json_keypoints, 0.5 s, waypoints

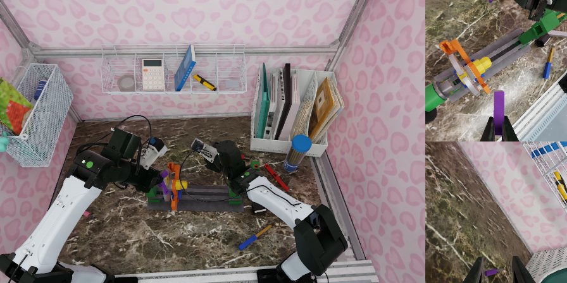R 419 -61 218, 82 38 -42, 57 -57 60, 32. L 261 100 288, 23 -48 -85, -60 -75 26, 9. Camera -88 -45 979, 57 -3 -82, -5 -100 0
{"right": {"points": [320.1, -107.1, 268.2, 404.1, -46.2, 202.5, 433.6, -75.6, 233.6]}, "left": {"points": [233.2, 157.0, 389.6, 252.3, 89.0, 291.5, 269.6, 110.6, 284.1]}}

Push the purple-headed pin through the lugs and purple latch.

{"right": {"points": [348.4, -95.2, 253.0, 443.4, -58.2, 184.4, 461.6, -103.1, 205.9]}, "left": {"points": [294.1, 93.5, 353.2, 357.8, 53.3, 259.3, 363.8, 72.3, 257.4]}}
